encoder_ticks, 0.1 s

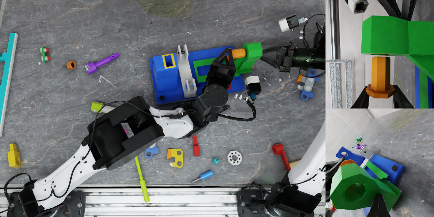R joints -20 133 91 -64 -72 -64, 421 -294 75, 26 92 -30, 64 -39 -66, 0. L joints -61 146 88 57 -41 89, 400 -186 103, 94 -35 0, -1 -2 -100, 36. Camera 3 6 815, 32 -1 -95, -1 -100 1
1816,3564,3084,1325,1230,1324,0,1354,3709,3052,2695,1584,3061,36

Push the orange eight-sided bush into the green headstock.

1815,3567,3085,1324,1233,1323,0,1354,3708,3052,2698,1584,3062,30
